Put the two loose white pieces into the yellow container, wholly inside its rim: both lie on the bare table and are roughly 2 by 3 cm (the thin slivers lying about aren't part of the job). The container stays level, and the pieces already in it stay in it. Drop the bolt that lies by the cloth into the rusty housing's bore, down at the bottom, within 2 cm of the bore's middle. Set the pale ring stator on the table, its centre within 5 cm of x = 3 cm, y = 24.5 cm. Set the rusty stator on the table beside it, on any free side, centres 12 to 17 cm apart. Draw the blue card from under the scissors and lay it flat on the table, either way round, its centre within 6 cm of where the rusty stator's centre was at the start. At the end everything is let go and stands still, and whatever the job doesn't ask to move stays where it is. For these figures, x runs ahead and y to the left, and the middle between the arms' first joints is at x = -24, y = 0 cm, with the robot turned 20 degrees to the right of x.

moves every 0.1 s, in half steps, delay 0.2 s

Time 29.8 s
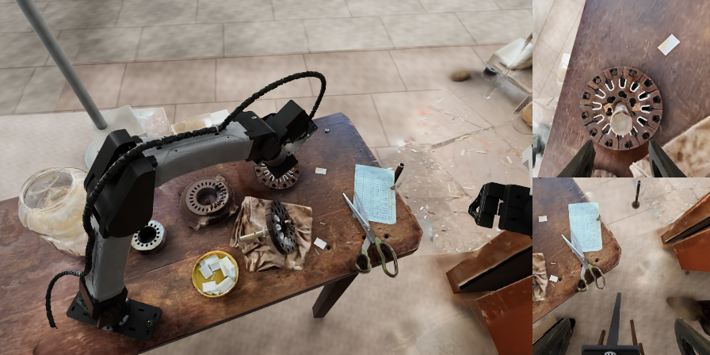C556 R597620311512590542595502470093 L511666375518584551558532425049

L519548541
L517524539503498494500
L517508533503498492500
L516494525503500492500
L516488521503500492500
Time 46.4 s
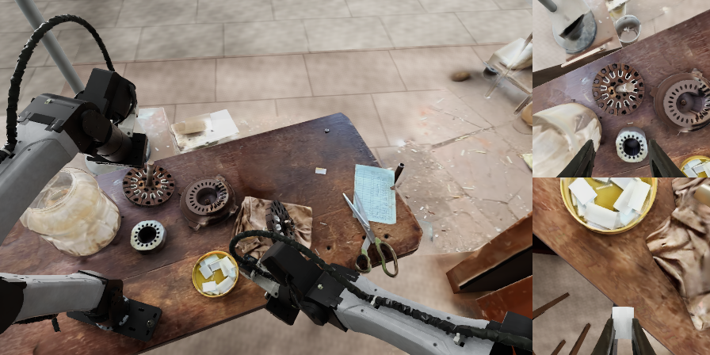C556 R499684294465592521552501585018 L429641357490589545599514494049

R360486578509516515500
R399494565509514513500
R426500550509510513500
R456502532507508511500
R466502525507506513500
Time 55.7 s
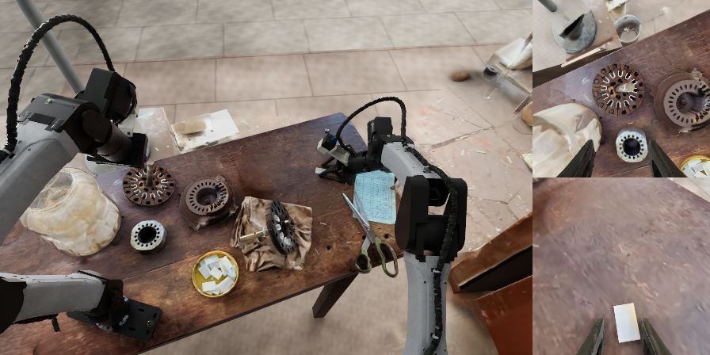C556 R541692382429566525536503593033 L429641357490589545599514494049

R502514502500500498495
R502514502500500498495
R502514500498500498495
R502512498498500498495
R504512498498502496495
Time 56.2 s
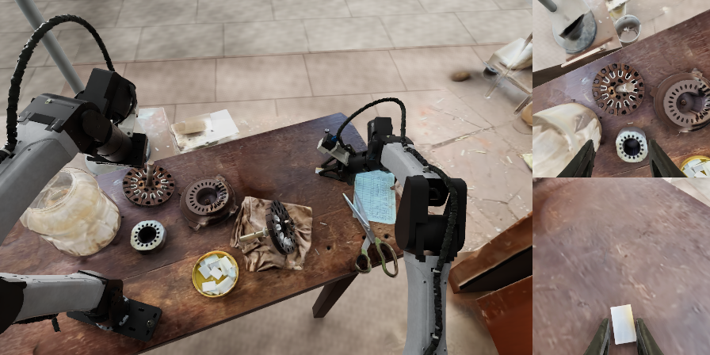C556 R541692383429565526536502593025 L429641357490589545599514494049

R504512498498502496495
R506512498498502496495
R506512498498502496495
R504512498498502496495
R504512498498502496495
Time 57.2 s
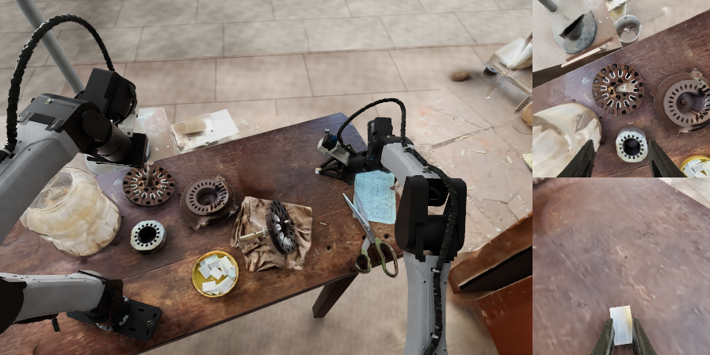C556 R541692383428564526535502593018 L429641357490589545599514494049

R502510498
R502510498
R502510498
R502492496
R502472496
R485442487496504494500
R470410478495508492500
R438378459495512490500
R407348446498512494500
R383322444508510497500
R375310450518510500500
R377322446520512502500
R381338442518514504500
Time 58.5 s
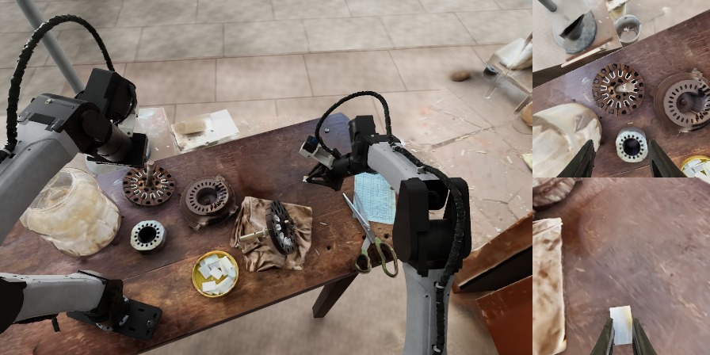C556 R527683370436574520540510591018 L429641357490589545599514494049

R382358434517514507500
R379368426517514509500
R379378418517514511500
R380382414519514512500
R384394409519512514500
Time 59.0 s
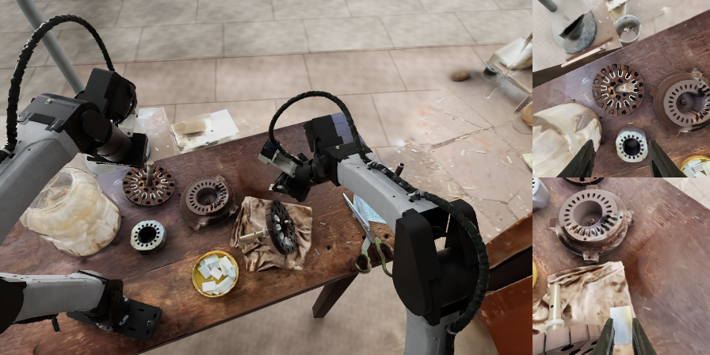C556 R504669352442578523544507589018 L429641357490589545599514494049

R386406405520512518500
R394430403522510520500
R398446402522508524500
R410470409522508528500
R415482421523506532500
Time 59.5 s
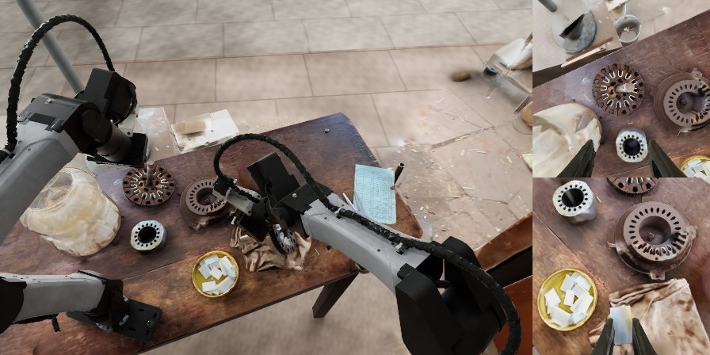C556 R483668327445580524546505589018 L429641357490589545599514494049

R429500444525506536500
R433508461525504538500
R441508491525502540500
R445510509523502538500
R450494520519500537500
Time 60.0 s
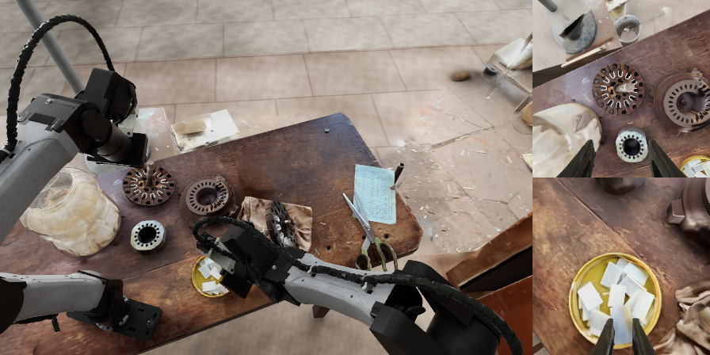C556 R475686307445579526546502589018 L429641357490589545599514494049

R450472522519500535500
R463468513512498525500
R472468504507498517500
R480468500505498514500
R482468500503498512500
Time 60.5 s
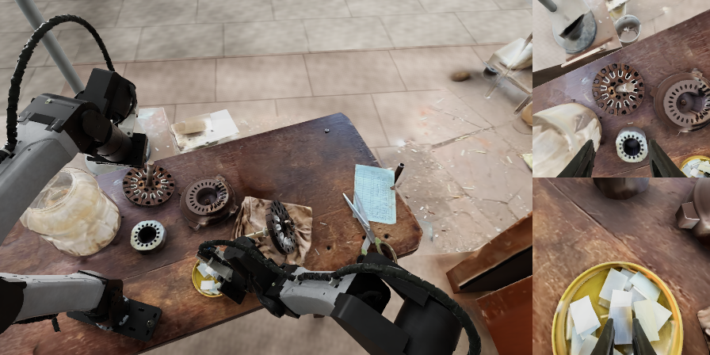C556 R471692309437571532546501589018 L429641357490589545599514494049

R482468498503498512500
R482468498503498512500
R482470498503498510500
R484470499505498510500
R486472501505498510500
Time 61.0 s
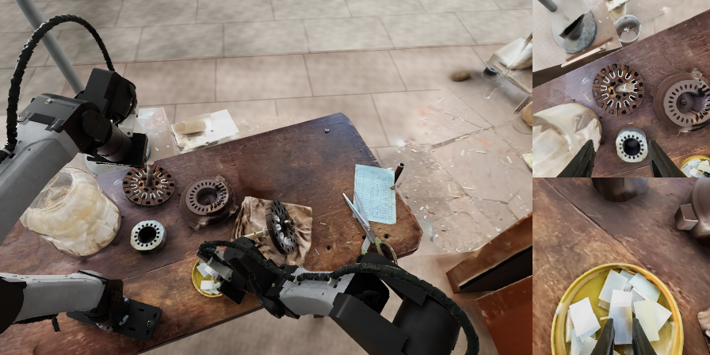C556 R470692309437570533547501588018 L429641357490589545599514494049

R488472505505498508500
R490474505505498508500
R492476505505498508500
R492478505502498506500
R494486502
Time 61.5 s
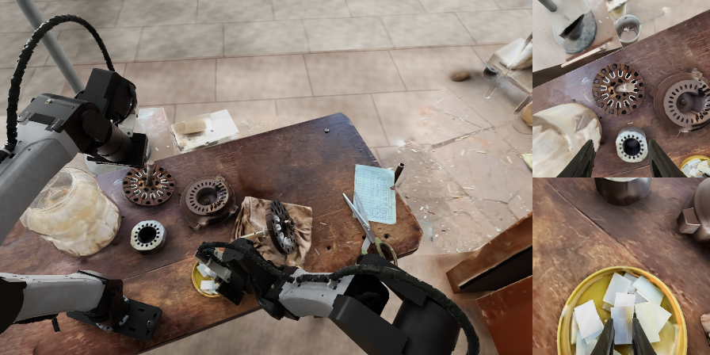C556 R469691308436569533547501588018 L429641357490589545599514494049

R498496502
hold
hold
hold
R500500504500500500514
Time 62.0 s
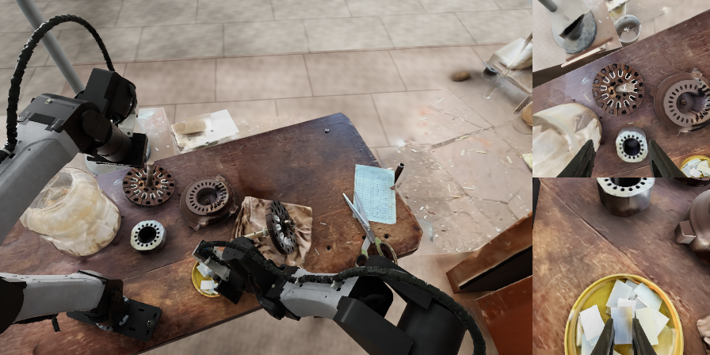C556 R468689308434567533546501589018 L429641357490589545599514494049

R500500502500500500514
R500500502500500500509
hold
hold
hold
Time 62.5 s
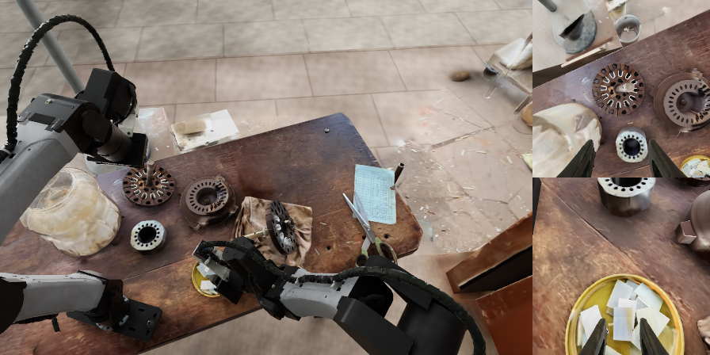C556 R468689308433567533546502589032 L429641357490589545599514494049

R498480500
R500460500
R508420503502504496500
R516388505503508494500
R545370514505514492531
R576376522503520488531
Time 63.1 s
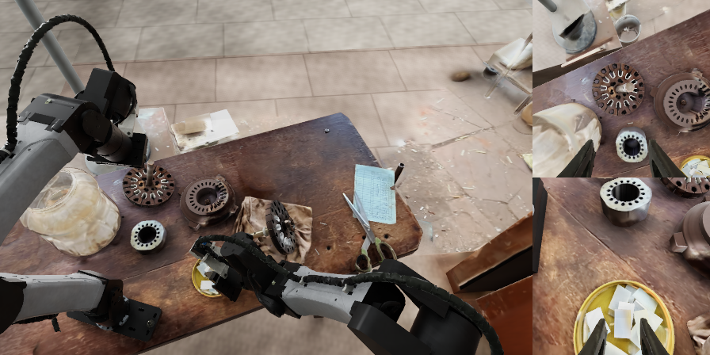C556 R468681309433566533546501589032 L429641357490589545599514494049

R613406531497524488516
R640432544493528489500
R655460553488528495500
R655474553486524501500
R651490550483518511500
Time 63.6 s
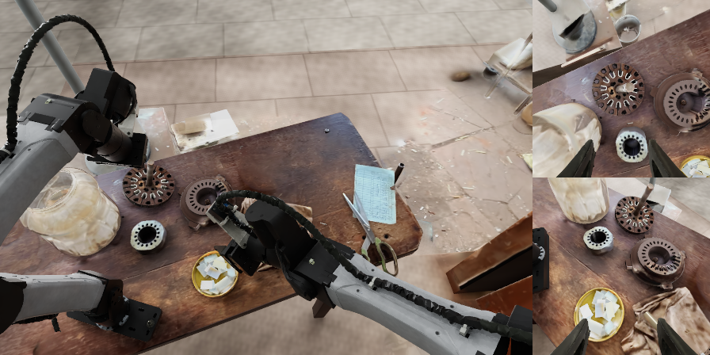C556 R483652317436561546558499582062 L429641357490589545599514494049

R646506546479514518500
R640522544476510524500
R634528545474506530500
R626534546473504538500
R620544548471502543500
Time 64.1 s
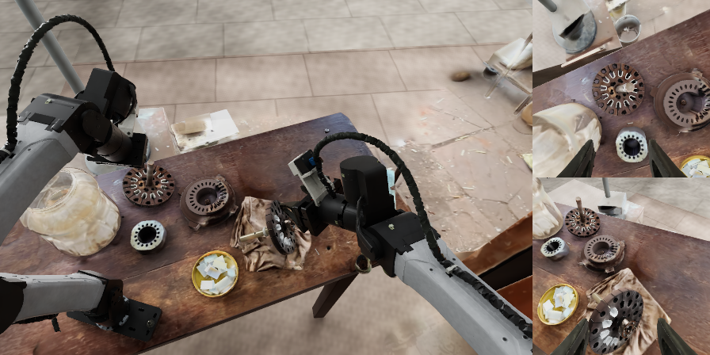C556 R517644334440557556573511567062 L429641357490589545599514494049

R613548555470502549500
R612534563474504552500
R610526569479504556500
R612530571477506558500
R610540569473508560500
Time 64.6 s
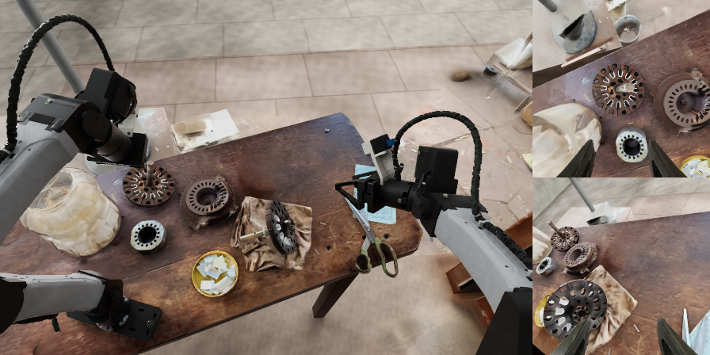C556 R547651349433550555574541552062 L429641357490589545599514494049

R610550567469510565500
R608560565465512567500
R610568565462512569500
R608576565458514572500
R606584565456514574500
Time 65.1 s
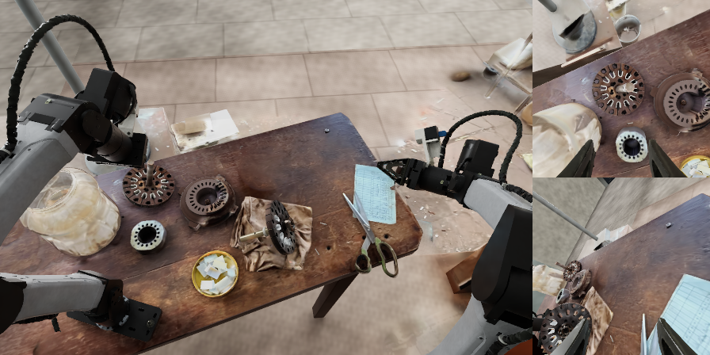C556 R575659366426534558560572534062 L429641357490589545599514494049

R591592555454514574500
R578596548454514574500
R553592534457512566500
R538584525463510557500
R521560514473506542500
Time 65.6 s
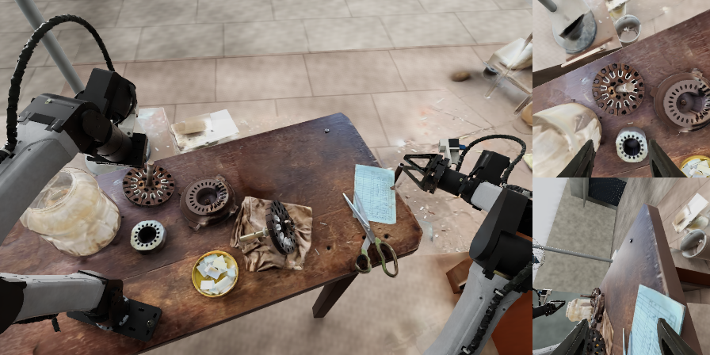C556 R597677380424518562527596506062 L429641357490589545599514494049

R511540509482504530500
R506522501491502517500
R504516500495500510500
R502522496497500506500
R501528494495500506500
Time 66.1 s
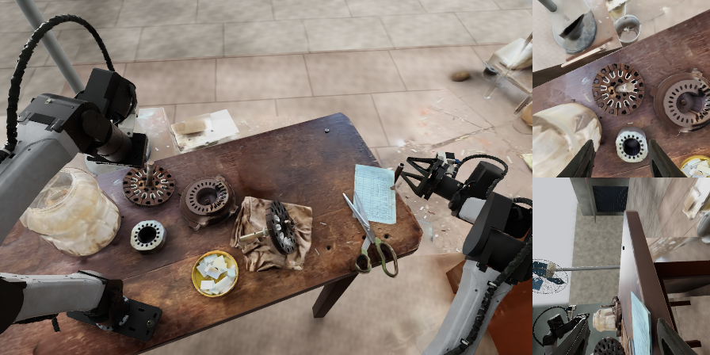C556 R601684384424510564506599492062 L429641357490589545599514494049

R499532492494500504500
R499534492494500504500
R499532492494500504500
R500524494
R500512496
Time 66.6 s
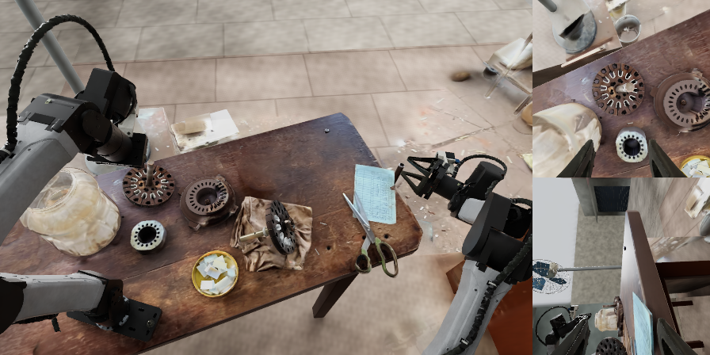C556 R601685384424509564505600492062 L429641357490589545599514494049

hold
hold
hold
hold
R490514501
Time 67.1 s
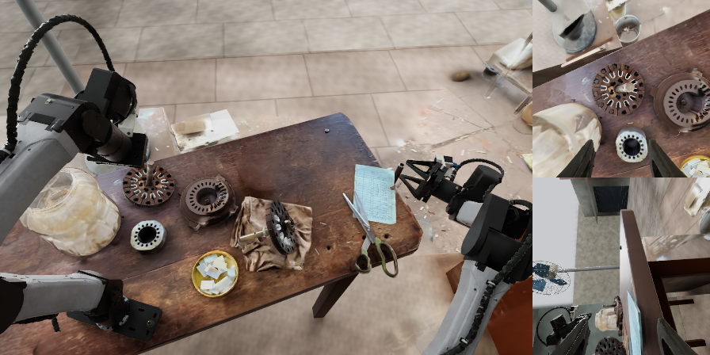C556 R601687384424509564503599490062 L429641357490589545599514494049

R478526502
R460534503
R446542506
R443532511
R447516516
R469506515
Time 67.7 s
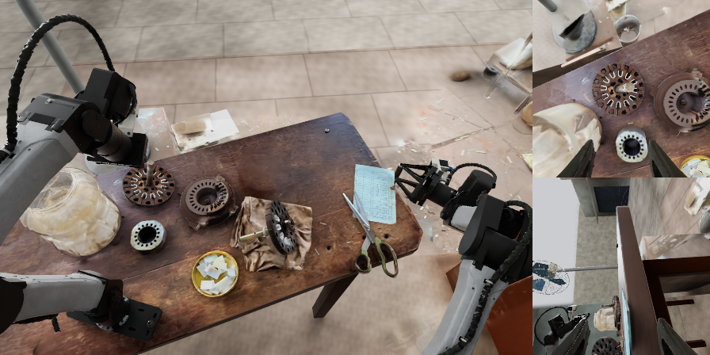C556 R598691383424508564503599490062 L429641357490589545599514494049

R489502511
R497504508
R497506506
R497506506
R497508506
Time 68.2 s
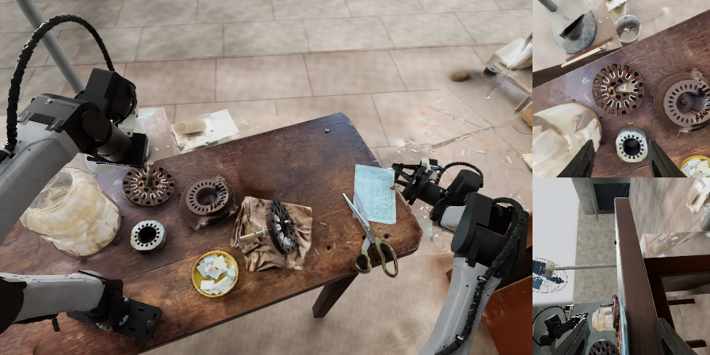C556 R593692384423508563503600491062 L429641357490589545599514494049

R496506504
R494504504
R494504502
R494502500
hold
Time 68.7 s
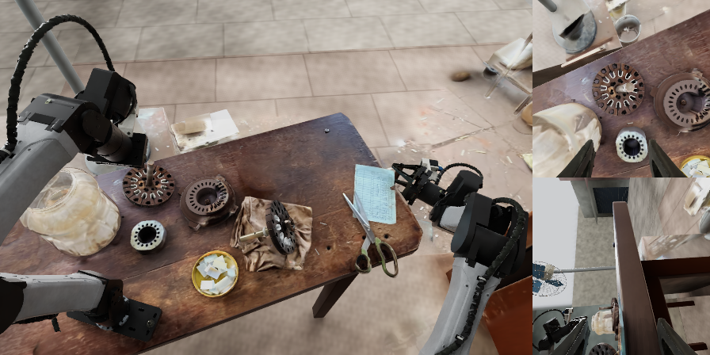C556 R593692384425509565503599490062 L429641357490589545599514494049

hold
hold
hold
R502500500500500500460
R500500500500500500460
R500500500500500500460
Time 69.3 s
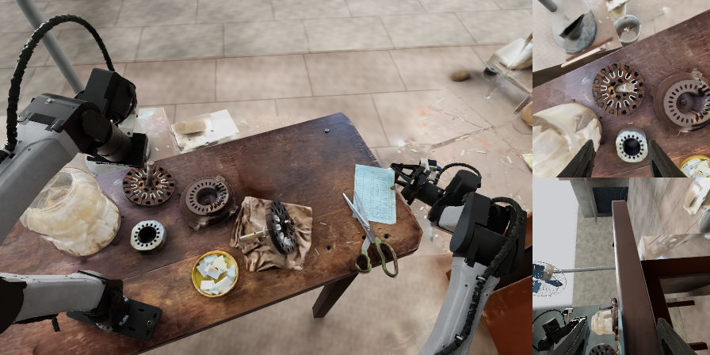C556 R592693385424509565503599490053 L429641357490589545599514494049

R500500500500500500477
R500500500500500500491
R502500500500500500493
R500500500500500500493
R500500500500500500493
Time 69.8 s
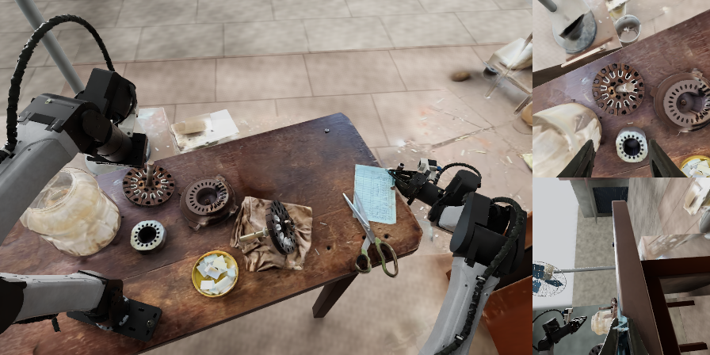C556 R592693385424509565503599490009 L429641357490589545599514494049

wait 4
R507496515
R515490533
R523484556
R528478570
R524478570
R517484565494500502493
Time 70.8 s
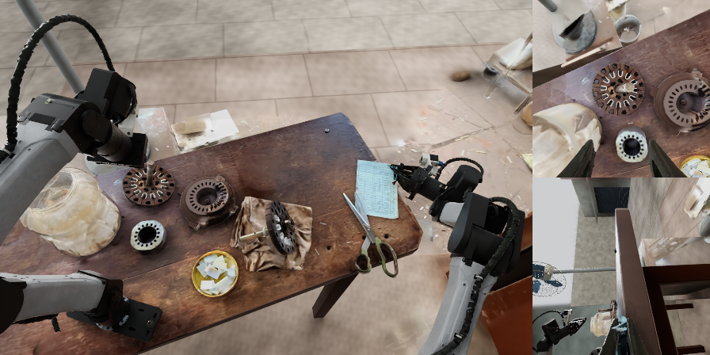C556 R595691390424508565505600493009 L429641357490589545599514494049

R489490563492504503493
R467494567490506503493
R428490572490508501493
R400480579494510499493
R380472572494510497493
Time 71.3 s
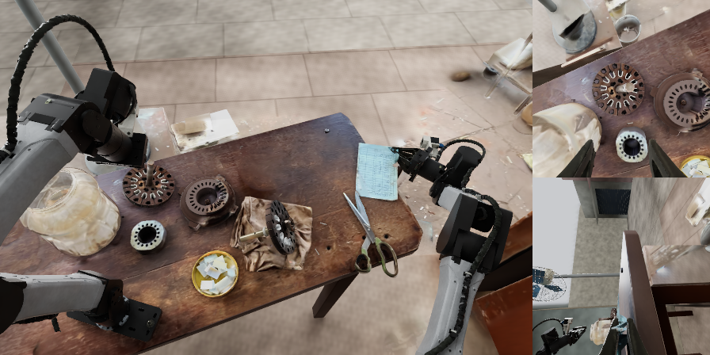C556 R595688403425509566506600494009 L429641357490589545599514494049

R373464567494512495493
R378450554493514493493
R357446542491510493493
R335430524489506493493
R288418510487494493493
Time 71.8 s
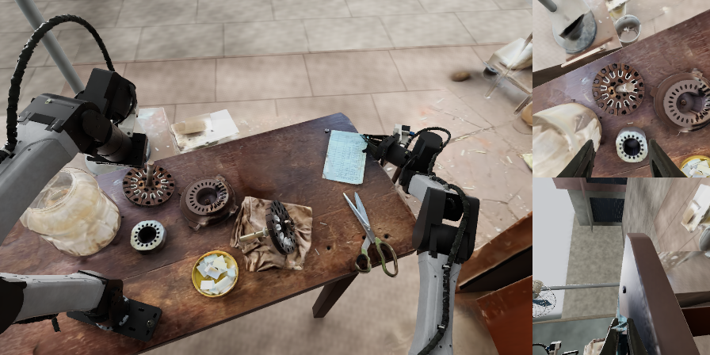C556 R577687415432514572510599490009 L429641357490589545599514494049

R240404486484482495493
R192390465482468498493
R156388440476456504493
R166404423474454502493
R334438434478482496493
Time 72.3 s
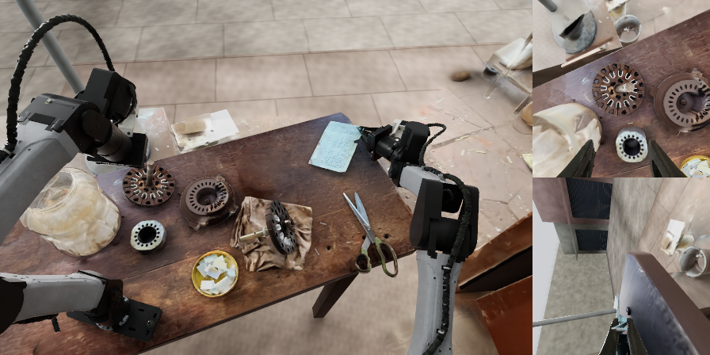C556 R561681417445528579518596479009 L429641357490589545599514494049

R489464465479510490493
R562494497485522489493
R548508502491516491493
R520516500498508494493
R508524501
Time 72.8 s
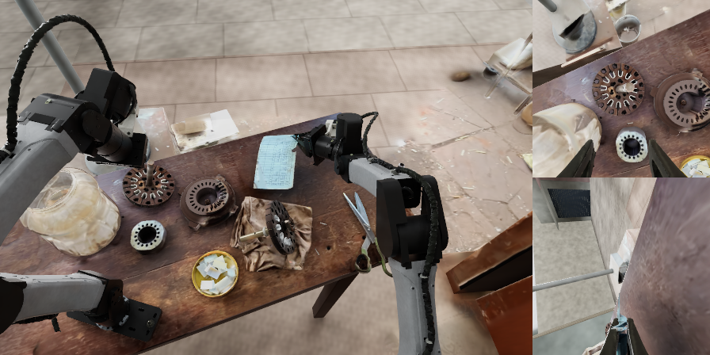C556 R524678405433540563524592468009 L429641357490589545599514494049

R504530502
R502532504506500498493
R502524504
R502510504506500498493
R502496504506500498493
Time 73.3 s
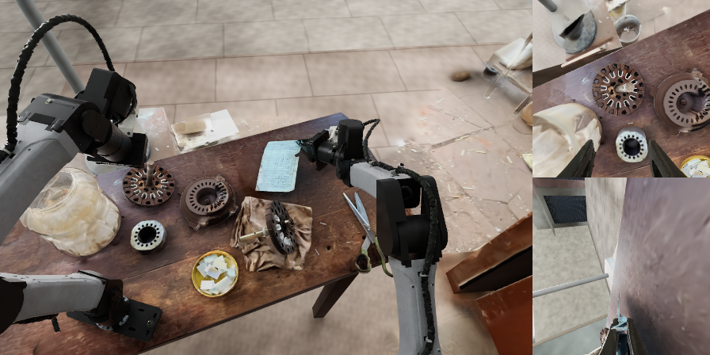C556 R526684405435542563525591465009 L429641357490589545599514494049

R502496504
R502498504
R502496504
R502496504
R502498502
R500498502
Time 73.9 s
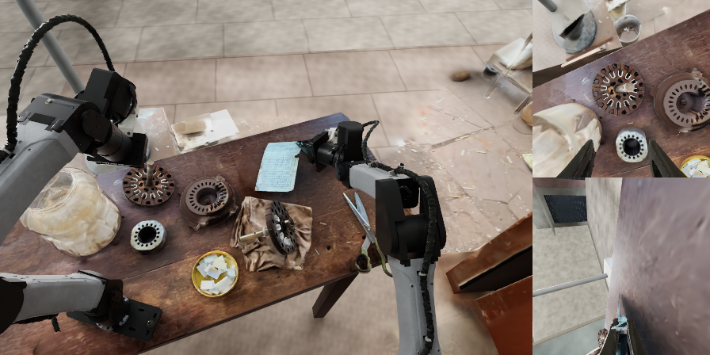C556 R526685405435542564525591467009 L429641357490589545599514494049

hold
hold
hold
hold
R500500500500500502539
R500500500500500502539
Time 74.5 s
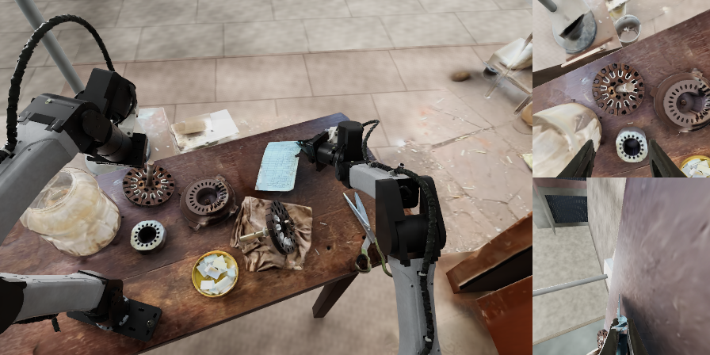C556 R526685405435541564526591468009 L429641357490589545599514494049

R500500500500500500526
hold
hold
hold
R502502498511494489500
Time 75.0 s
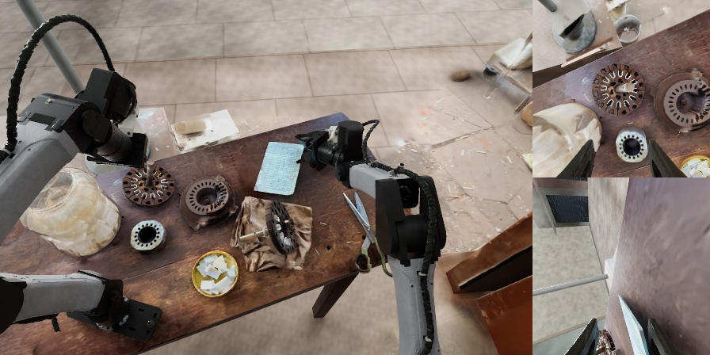C556 R526684406435541565526591468046 L429641357490589545599514494049

R502502498522486476500
R504498498541476458500
R506494498555468443500
R508492497567462434500
R508490497572460428500
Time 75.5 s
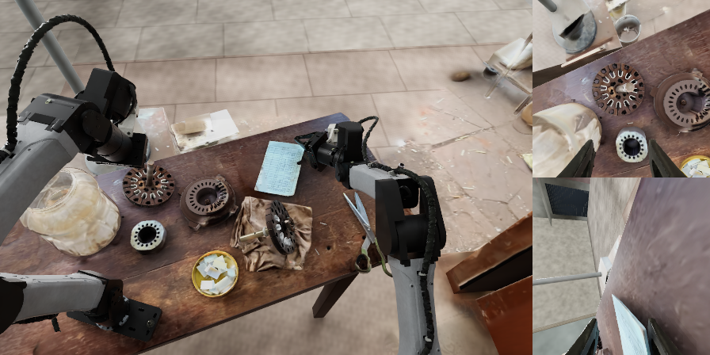C556 R526685405436541564538590480046 L429641357490589545599514494049

R508482499574456428500
R508478501576456425500
R528460494571460432500
R547442486563464439500
R570420478556468447500
